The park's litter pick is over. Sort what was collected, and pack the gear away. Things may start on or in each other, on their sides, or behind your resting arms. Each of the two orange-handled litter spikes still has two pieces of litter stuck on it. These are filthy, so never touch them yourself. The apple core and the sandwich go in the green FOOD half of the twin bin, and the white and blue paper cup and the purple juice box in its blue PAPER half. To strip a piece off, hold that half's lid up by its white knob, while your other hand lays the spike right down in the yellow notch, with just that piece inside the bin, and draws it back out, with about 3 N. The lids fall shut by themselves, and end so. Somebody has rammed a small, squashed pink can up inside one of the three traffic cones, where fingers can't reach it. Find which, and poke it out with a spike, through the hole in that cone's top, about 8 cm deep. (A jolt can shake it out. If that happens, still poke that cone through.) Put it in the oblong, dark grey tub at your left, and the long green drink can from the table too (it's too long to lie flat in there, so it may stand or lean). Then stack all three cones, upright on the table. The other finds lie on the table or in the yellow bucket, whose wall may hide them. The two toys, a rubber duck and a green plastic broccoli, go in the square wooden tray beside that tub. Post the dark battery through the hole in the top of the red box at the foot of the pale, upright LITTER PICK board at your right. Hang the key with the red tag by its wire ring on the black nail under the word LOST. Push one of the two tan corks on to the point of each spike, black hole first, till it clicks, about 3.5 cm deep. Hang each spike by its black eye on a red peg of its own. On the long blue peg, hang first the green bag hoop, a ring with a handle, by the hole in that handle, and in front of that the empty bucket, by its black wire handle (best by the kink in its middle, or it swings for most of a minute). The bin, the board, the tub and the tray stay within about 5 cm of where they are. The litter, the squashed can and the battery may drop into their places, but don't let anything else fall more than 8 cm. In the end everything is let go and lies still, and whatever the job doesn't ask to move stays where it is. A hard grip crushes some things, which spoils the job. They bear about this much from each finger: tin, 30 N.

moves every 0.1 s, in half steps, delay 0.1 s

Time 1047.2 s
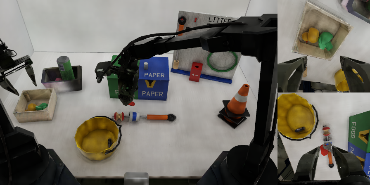C544 R492636383482598505515498599034 L393639398530594487419518445065

R547502524501532513500
R547504524501532513500
R548504523501530513500
R548506523501530513500
R547506524501530513500
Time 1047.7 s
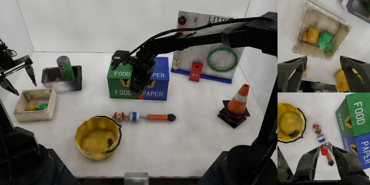C544 R502632390472595515538497593034 L393639398530594487419518445065

R547506524501532513500
R547506524503532511500
R547508524503532511500
R547508524503530511500
R547508524504530513500
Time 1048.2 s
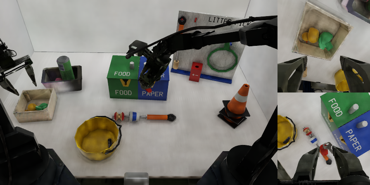C544 R510629396466591525555497583034 L393639398530594487419518445065

R547508524504530513500
R545508523503530511500
R538510519503526509500
R534514514501522507500
R521520504497514503500
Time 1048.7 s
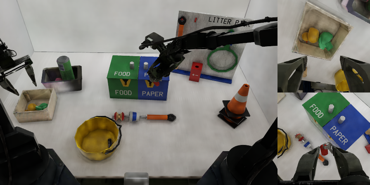C544 R518626402464585538570498571034 L393639398530594487419518445065

R520520503497512503500
R520522503497510503500
R520520503497510503500
R518520502497510500500
R517522500497508500500
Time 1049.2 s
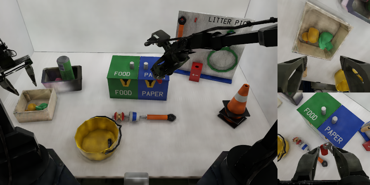C544 R521625404463583543576500565034 L393639398530594487419518445065

R514524500497508500500
R516522502496510501500
R514524500496508501500
R513524499494506500500
R510526496494504497500
